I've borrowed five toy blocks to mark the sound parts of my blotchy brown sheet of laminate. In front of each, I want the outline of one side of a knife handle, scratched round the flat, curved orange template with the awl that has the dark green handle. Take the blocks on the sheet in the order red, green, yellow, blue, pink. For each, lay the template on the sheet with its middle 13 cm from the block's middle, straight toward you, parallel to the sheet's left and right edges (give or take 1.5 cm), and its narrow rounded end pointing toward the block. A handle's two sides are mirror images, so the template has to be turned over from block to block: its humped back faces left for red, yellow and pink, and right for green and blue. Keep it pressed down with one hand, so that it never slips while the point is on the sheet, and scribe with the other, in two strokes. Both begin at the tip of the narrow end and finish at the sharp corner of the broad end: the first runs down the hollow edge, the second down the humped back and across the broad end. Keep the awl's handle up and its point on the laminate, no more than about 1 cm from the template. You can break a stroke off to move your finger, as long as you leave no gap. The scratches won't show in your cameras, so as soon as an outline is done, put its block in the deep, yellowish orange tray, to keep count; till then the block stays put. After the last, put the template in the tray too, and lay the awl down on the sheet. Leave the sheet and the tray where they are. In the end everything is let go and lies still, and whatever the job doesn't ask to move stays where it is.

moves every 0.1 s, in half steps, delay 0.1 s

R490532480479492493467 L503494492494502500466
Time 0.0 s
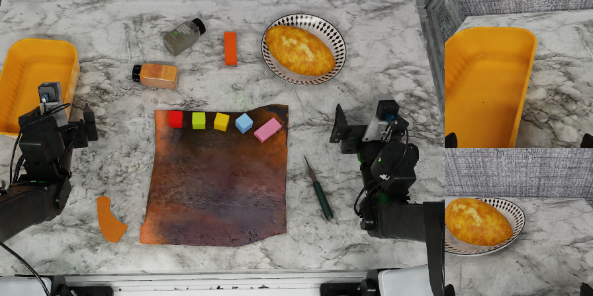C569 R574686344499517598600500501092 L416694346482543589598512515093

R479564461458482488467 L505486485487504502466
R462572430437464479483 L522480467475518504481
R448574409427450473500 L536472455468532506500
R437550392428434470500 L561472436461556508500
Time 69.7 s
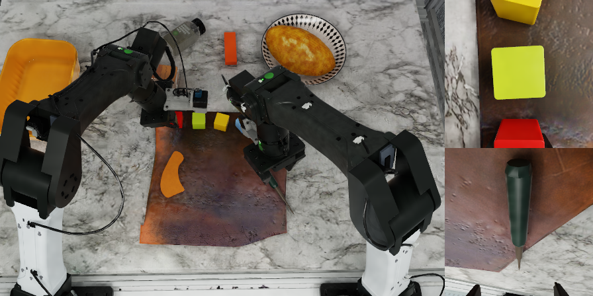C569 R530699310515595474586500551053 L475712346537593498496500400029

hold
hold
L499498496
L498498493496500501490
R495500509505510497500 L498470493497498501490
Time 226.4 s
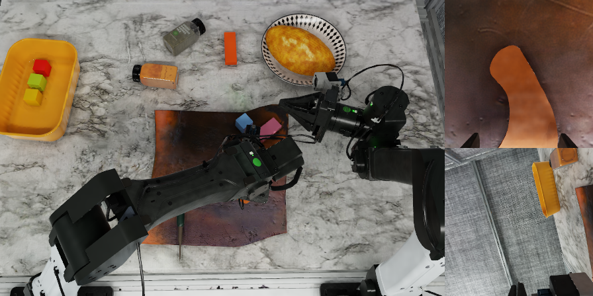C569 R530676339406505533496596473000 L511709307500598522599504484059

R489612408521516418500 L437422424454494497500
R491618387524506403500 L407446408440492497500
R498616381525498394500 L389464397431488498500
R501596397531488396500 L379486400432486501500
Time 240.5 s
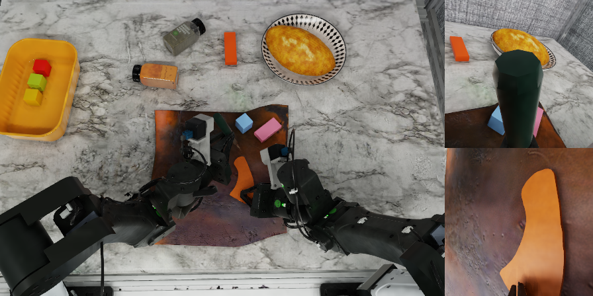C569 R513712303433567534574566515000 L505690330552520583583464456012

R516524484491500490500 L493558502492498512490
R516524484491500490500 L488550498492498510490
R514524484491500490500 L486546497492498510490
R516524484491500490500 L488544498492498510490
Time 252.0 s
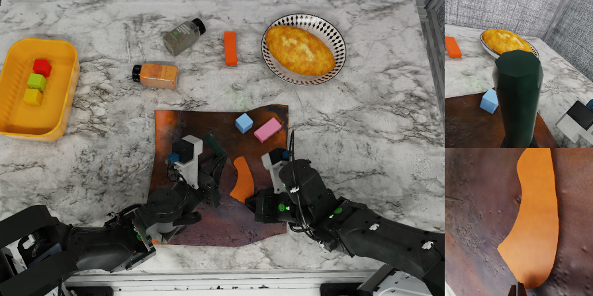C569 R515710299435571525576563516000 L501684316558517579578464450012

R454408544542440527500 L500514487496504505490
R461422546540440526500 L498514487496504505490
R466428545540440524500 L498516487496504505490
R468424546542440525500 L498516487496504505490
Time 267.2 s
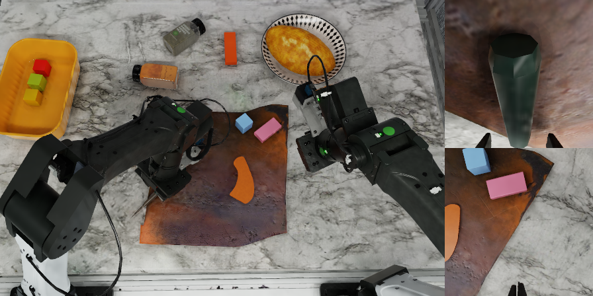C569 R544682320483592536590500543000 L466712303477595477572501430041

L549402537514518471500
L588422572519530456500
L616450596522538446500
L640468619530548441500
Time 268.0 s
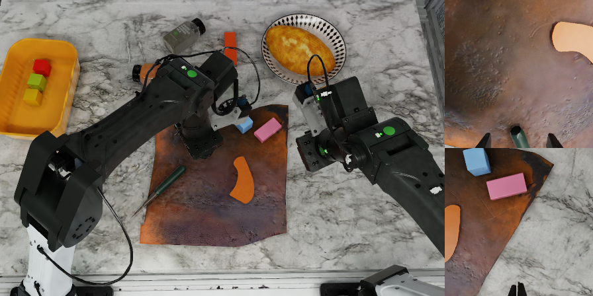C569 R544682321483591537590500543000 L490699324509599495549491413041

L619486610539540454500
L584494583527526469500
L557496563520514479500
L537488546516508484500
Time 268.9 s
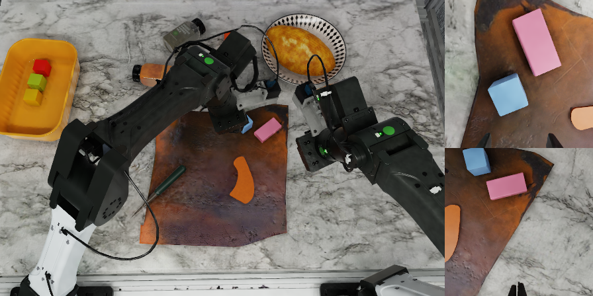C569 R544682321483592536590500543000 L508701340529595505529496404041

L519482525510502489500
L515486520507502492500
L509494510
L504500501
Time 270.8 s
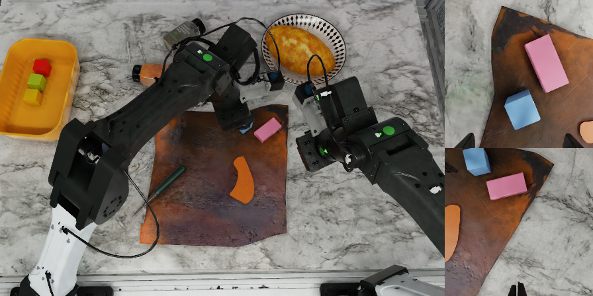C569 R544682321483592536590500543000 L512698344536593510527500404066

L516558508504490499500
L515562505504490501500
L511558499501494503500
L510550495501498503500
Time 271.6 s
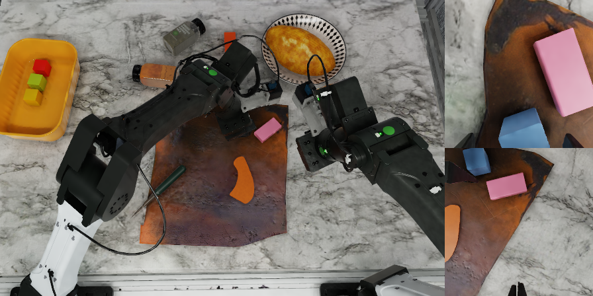C569 R544682321483592536590500543000 L513711345535593511532499405066

L503510497
L503508497
L505508497
L503506499
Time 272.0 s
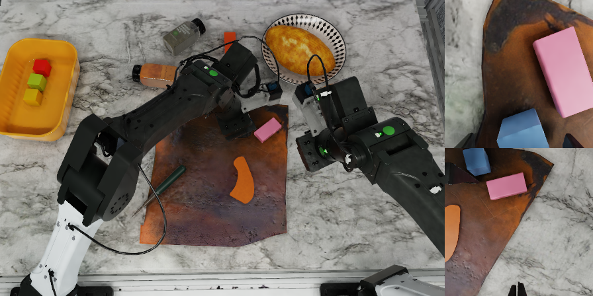C569 R544682321483592536590500543000 L513711345535593511532499405066

L503506497
L501506498
L498506499
hold
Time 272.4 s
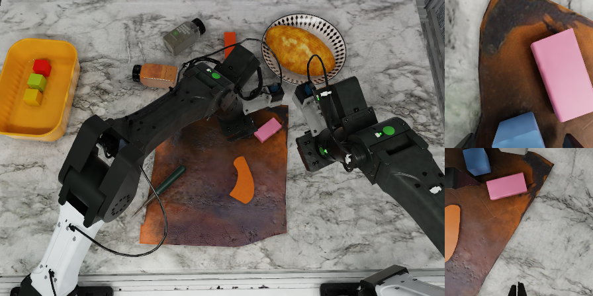C569 R544682321483592536590500543000 L513712344534593512533500406066

hold
hold
hold
R500500500500500500540 L500500500498500499460
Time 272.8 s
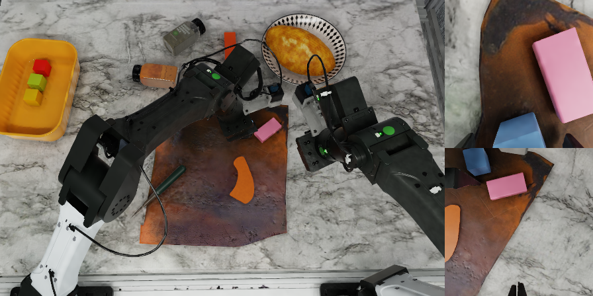C569 R544682321483592536590500543000 L513712345534593512533500406066

R500500500500500500540 L500500500498500499460
R500500500500500500539 L500500500498500499460
R500500500500500500515 L500498500500500500470
R500500500500500500508 L500496500500502500472
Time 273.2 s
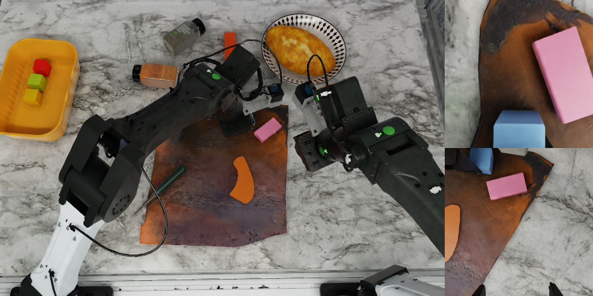C569 R544682321483592536590500543049 L513713344533593512533500406029

L500496500500500500472
L500496500501500498472
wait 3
L501498496498502499490
L499500496
L499470497501500498490
L503442499503500497490
R503500499499502502500 L494422498503498499490
R503502497497504501500 L487400500503494499490
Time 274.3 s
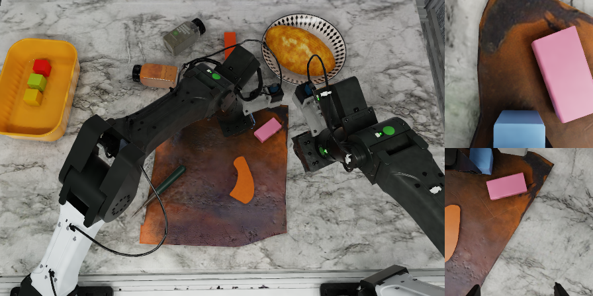C569 R544682321483592536590500543053 L513712344533594511533499406028

R495504496493510502500 L457384509506484496490
R485504493487518502500 L430376514510474495490
R460524482470524496500 L375384521510460495490
R438542471454530491500 L330404528509450499490
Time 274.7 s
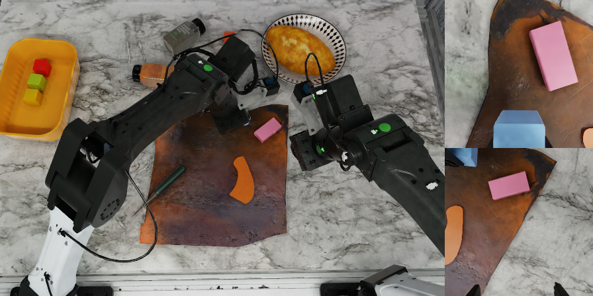C569 R541682320483593533592503540053 L508702343533594512539499408028

R412562466445528482500 L300430524505444504490
R401572463441528474500 L296442522504444506490
R410568472452520473500 L298450517503446505490
R427560478462512475500 L302452512502448507490
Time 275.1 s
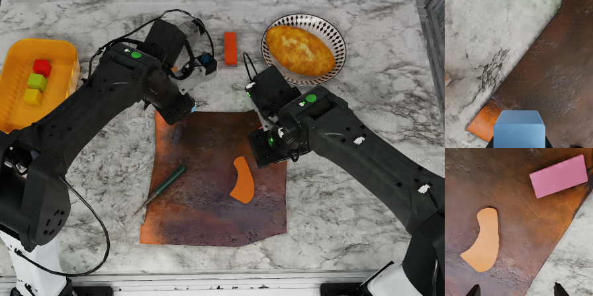C569 R523691319492599510595504532053 L477693345526595519563498422028

R458540486477506482500 L300456507502448507490
R475522494487502489500 L299462502499448508490
R496508494494500494500 L298470504497446508490
R504502495 L298474510497446508490
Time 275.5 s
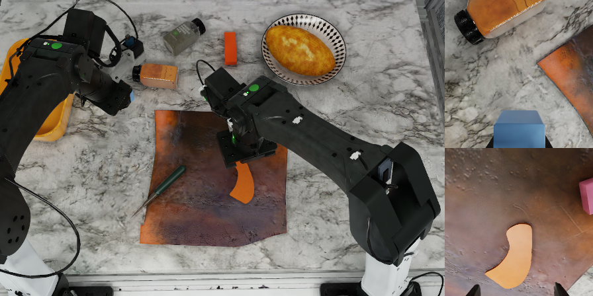C569 R512698319499600501595501531053 L444690348518595524583499444028

R509504492495500496500 L298484510497446508490
R510506491496500494500 L297486514497446508490
R510508489496500494500 L310496527504452508490
R510508489496500494500 L322510535506456508490
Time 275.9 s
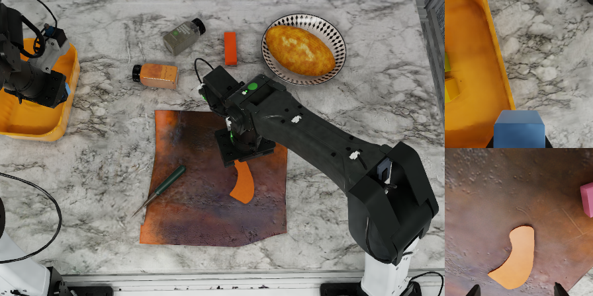C569 R512697320498600501595501531053 L411688350508596527596499473028

R510508489496500494500 L364540528508468507490
R512508489496500494500 L399558531510476508490
R511508491496500494500 L443574525508488507490
R509508492 L472588516504494506490
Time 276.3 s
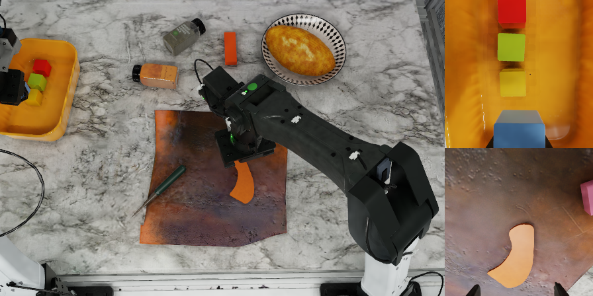C569 R512697319499600500595501531053 L391696353502596529600501490028

R508508494 L487582500499496504490
R506506496 L492568493497496503490
R503504499 L492542493497498503490
R502502501 L498546476487498500490
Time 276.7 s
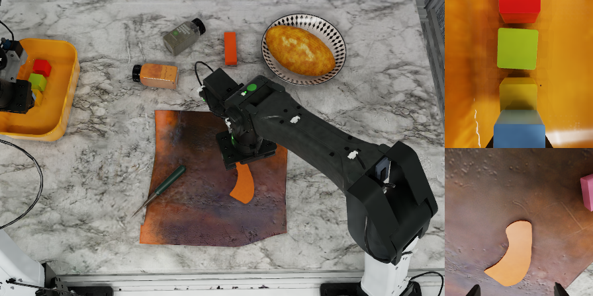C569 R513698318500600499595500531053 L390705354502596530600501491029

L498546470484498499490
L498546468484496499490
L498546468484496499490
L498546468483496501490
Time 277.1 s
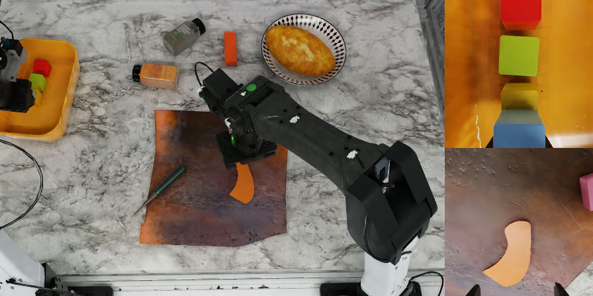C569 R513698318501600499595500531053 L390706355502595532600501491029

L499546466481498500490
L499546464481498500490
L499544464481498500490
L499546464481498500490
L498546463481496500490
L498544463481496500490
L498544463481498500490
L499544464481498500490
L499546464481498500490
L500500500500500500490
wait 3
L503468480492500499490
R498500499 L506436462485498499490
L501410465487498500490
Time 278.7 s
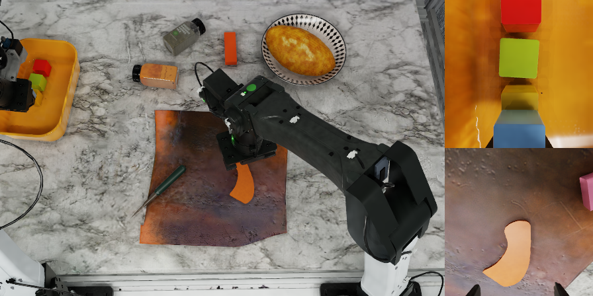C569 R513698318501600499595499531053 L390705354503595531600500491029

R498498499 L492388478494498504490
L482428502504496508490
L478482516508496509490
L480538515506498508490
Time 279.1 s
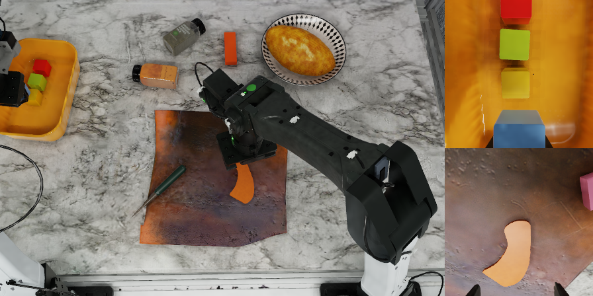C569 R513698318501600499595499531053 L390697353503596527600499491029

L480570516508498509490
L486580504501498504490
L489574494497498503490
L492546493497498503490
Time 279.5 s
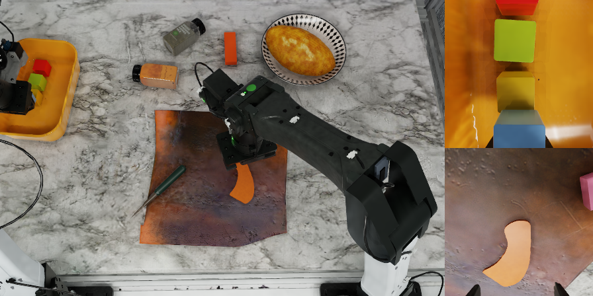C569 R513698318501600499595499531053 L390705352503596527600500491029

L497548478489498501490
L498548470484498499490
L499546466482498498490
L499546466481498500490
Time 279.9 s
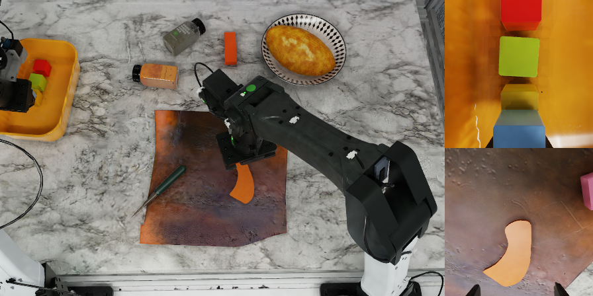C569 R513698318501600499595499531053 L390706355502595532600501491029

L497546465481498500490
L497546465481496500490
L499546466481498500490
L497546465481498500490
L499546466481498500490
L499546466481498500490
L499546466481498500490
L499546466482498498490
L499546466482498498490
L499546466481498500490
R500500500 L500500500500500500490
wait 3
L502468482492500499490
R499500502 L506434464486498497490
L503408467489498501490
R499498502 L493390483496498505490
L484430503506498508490
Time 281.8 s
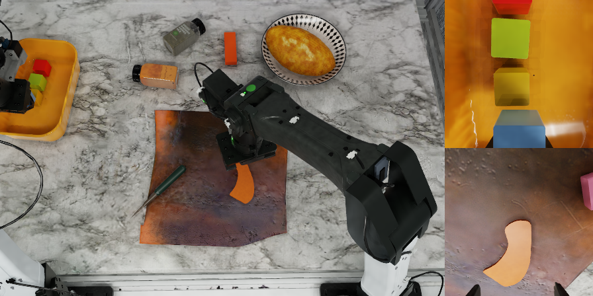C569 R513698318501600499595499531053 L391703352504597526600498491029

L477482518509496510490
L480536515508498509490
L482566517508498509490
L487574506503498505490
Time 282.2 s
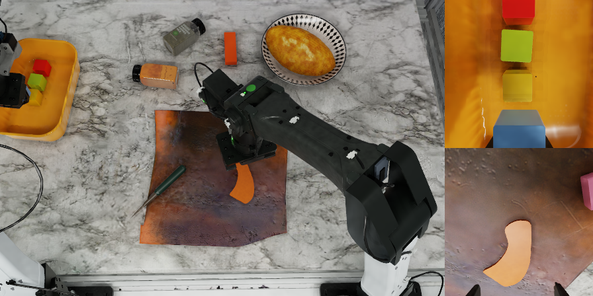C569 R513698318501600499595499531053 L390700353502596528600500491029

L491570497499498504490
L492544493497498503490
L497546478489498501490
L499546470484498499490
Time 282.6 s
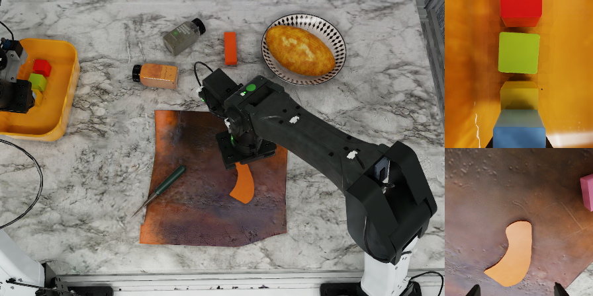C569 R513698318501600499595500531053 L390706354502595531600501491029

L500546468484498499490
L498544468482498498490
L499544466481498500490
L499544466481498500490
L499544466481498500490
L500544468484498499490
L499544470484498499490
L499544470484498499490
L500544468484498499490
L500544468484498499490
L500544468484498499490
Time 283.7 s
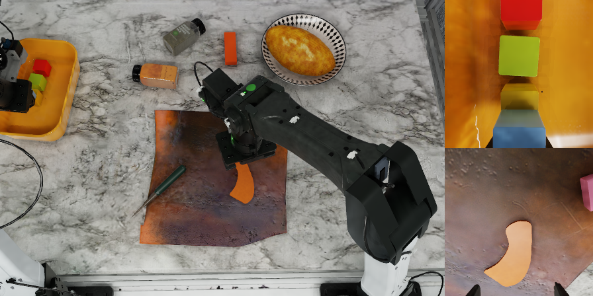C569 R513698318501600499595500531053 L390706355502595532600501491029

L500544468482498498490
L498542468482498498490
L498542468482498498490
L498542468482498498490
L500500500500500500490
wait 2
L499504496
L503470478490498499490
L507436460484498499490
L502408463485498501490
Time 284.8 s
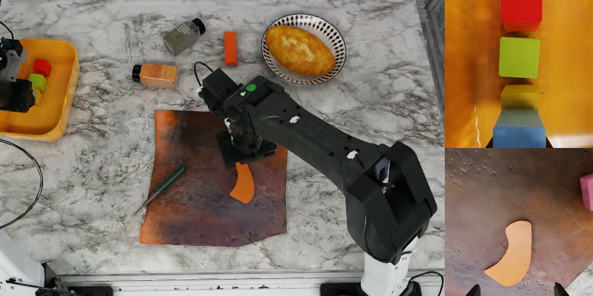C569 R513698318501600499595500531053 L390706354502595531600500491029

L495386477494498504490
L484420509508498509490
L479466525514498509490
L480514527516498510490
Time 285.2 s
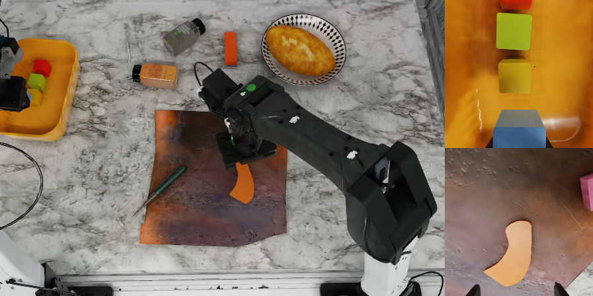C569 R513698318501600499595500531053 L390700350503597522600499492029

L482546530516498508490
L489558515509498505490
L491554508505498504490
L492528506503498503490
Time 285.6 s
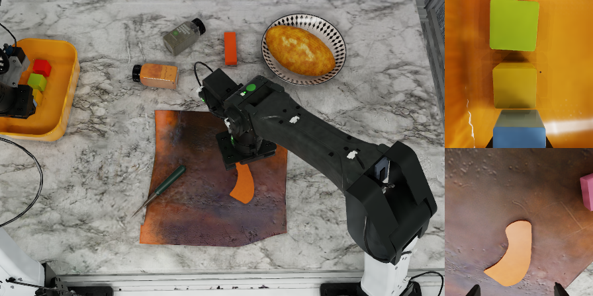C569 R513698318501600499595500531053 L390708350502597523600500492029

L492506506503498503490
L490492511505498504490
L490492509
L490492509
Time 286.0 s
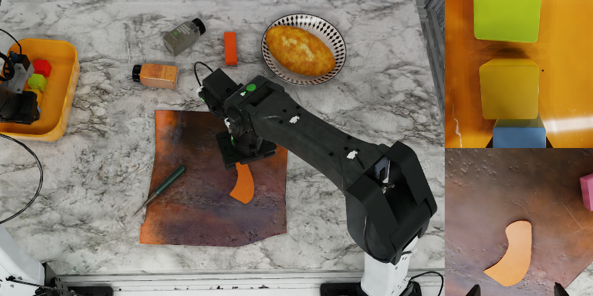C569 R513698318501600499595500531053 L391713349503598521600499492029

L490492509
L493492508
L493492508
L496492507
L496492505
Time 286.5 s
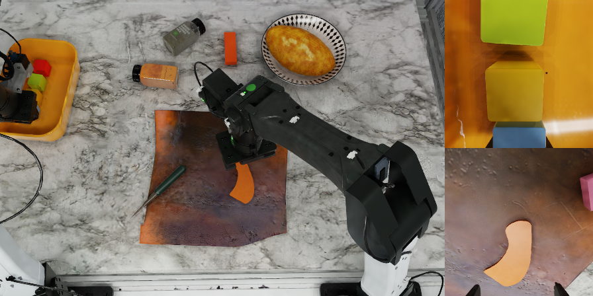C569 R513698318501600499595500531053 L390713349502598522600500492029

L496492505
L497494503
L497494503
L499494504
L499494504
L499494504
L501494504
L501494504
L501494504
L499494502
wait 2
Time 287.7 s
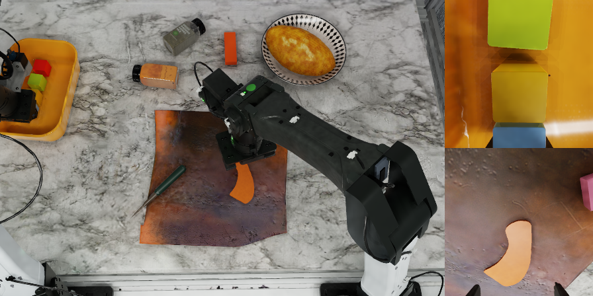C569 R513698318501600499595500531053 L389712350501597523600501493029

hold
R494510506503502503500 L500498500501500498514
R487518515508502507500 L503498499501500498512
R484538516508502509500 L503490499501500498511
R487558513508502509500 L503482499
R495570503503502505500 L504458493
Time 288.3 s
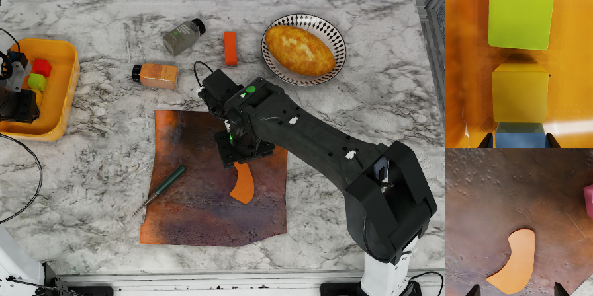C569 R512700319499600502595501531053 L389712350501597523600501493038

R499576497501502503500 L506436487499502497500
R502566494498502499500 L508414482497502497500
R505556491496502499500 L510400478495500496500
R505538491496502499500 L511420479493500496500
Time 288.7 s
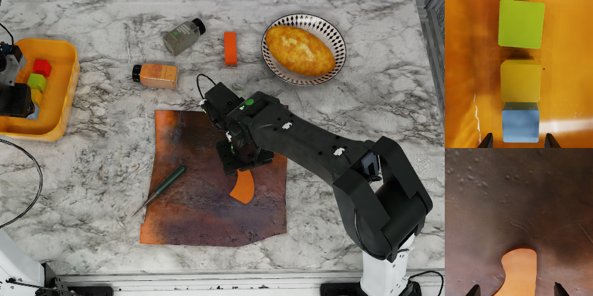C569 R513709318499600501595501531053 L389703350501597523600501493039

R505530491 L513448475487502494500
R505522491496502499500 L509466486493502496500
R505520491 L502472501499502497500
R503518492 L501484503
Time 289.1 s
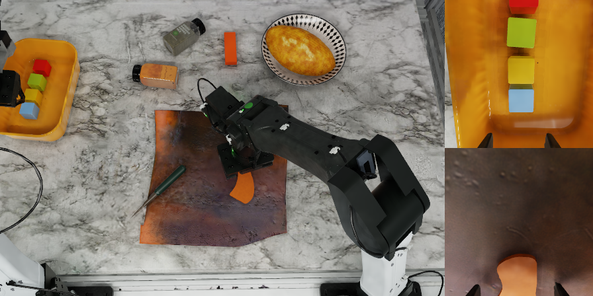C569 R513712318500600500595500531053 L389693350501597523600501493039

R503518492 L503492499
R504518493 L506502494
R504518493 L507504492
R503514492 L506504494
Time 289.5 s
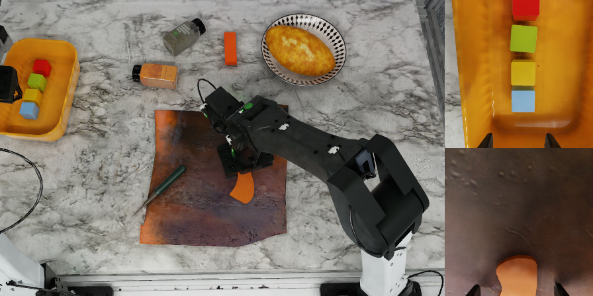C569 R514712318500600500595500531053 L389691351501597524600501493039

R499508496 L506504494
R501508498 L506504496
R501508498 L503504497
R501506498 L503502499
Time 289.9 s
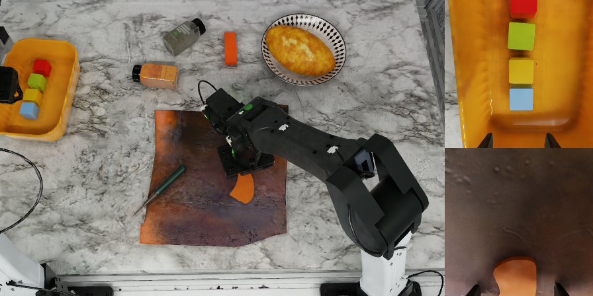C569 R514713317500600499595500530053 L389691350501597524600500493039

R501506498
R501506498
R501506498
R501506498
R501506498
R501506498
R501506498
R501506498501500498460 L518478521520490490540
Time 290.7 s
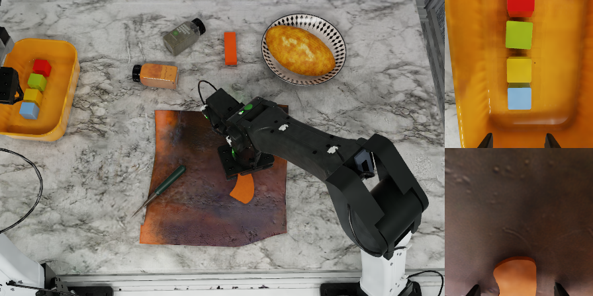C569 R514713317500600499595500530053 L390691350502597523600500492039

R501506498499500497460 L537452540542482480540
R504504495499500497465 L576436536557476462528
R506504494497500497472 L609420528568472449508
R501484496500500500472 L643416508567476432505
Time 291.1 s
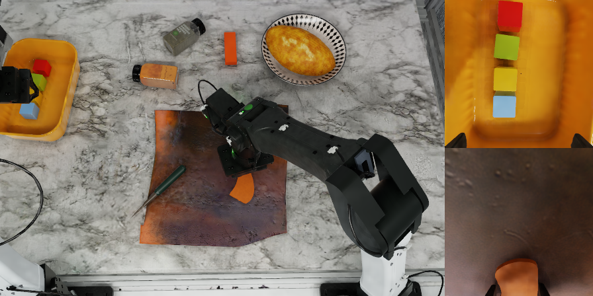C569 R513713318500600500595500530029 L393690352508594533600493498079

R496464501501500503472 L667418493564480422500
R491446501503502509490 L678426479552490414500
R484428503504504514490 L677428471545498410500
R468404514509512537490 L671424469537508409500
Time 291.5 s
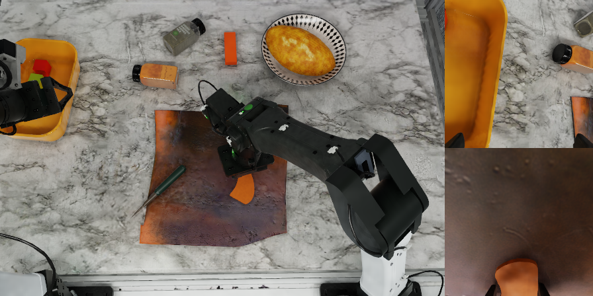C569 R514713317500600499596501529029 L419681345534573559589455503082

R454384525517520556490 L666424463531516409500
R447366537527528583490 L666420459524526411500
R451362545533532597490 L664418452517534411500
R461362542532530606490 L661430447507542416500
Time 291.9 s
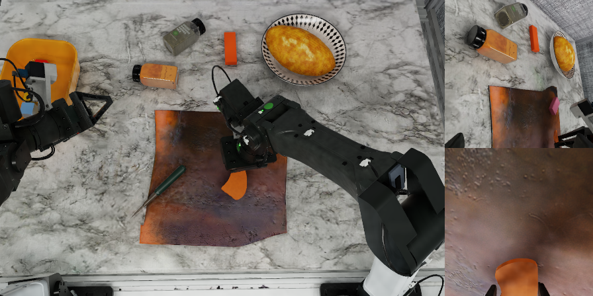C569 R510703318476597505595523519029 L444676337564546562562422493082

R463356540535526609490 L659440441497550421500
R470348534539516610490 L656444436490556429500
R478338528543508609490 L653450429484562435500
R484332522551498606490 L649452432482564446500
